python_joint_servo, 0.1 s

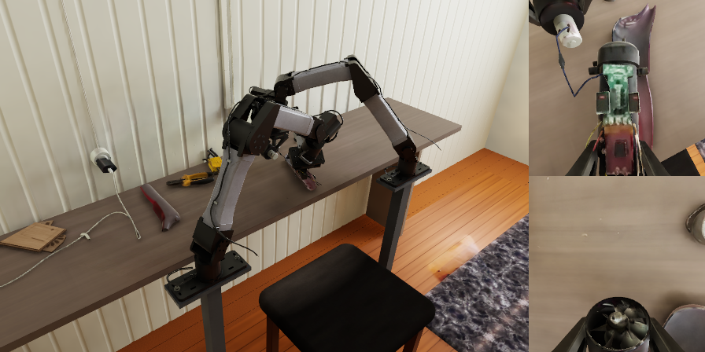R joints 46 128 112 -62 3 47, 339 -54 74, 17 11 -98, -1 -99 -11, 53. L joints -80 117 90 -39 -29 -51, 164 -54 89, 54 -26 -80, -41 -91 2, 37. Camera -690 751 803, 67 -51 -54, -61 -80 0
right.servo_j([0.809, 2.241, 1.960, -1.082, 0.060, 0.817])
right.gripper.move(0.053)
left.servo_j([-1.401, 2.044, 1.570, -0.681, -0.500, -0.882])
left.gripper.move(0.037)

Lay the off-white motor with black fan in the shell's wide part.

right.servo_j([0.755, 2.169, 1.935, -1.275, 0.178, 1.108])
right.gripper.move(0.013)
left.servo_j([-1.360, 2.139, 1.755, -0.851, -0.441, -0.887])
left.gripper.move(0.000)
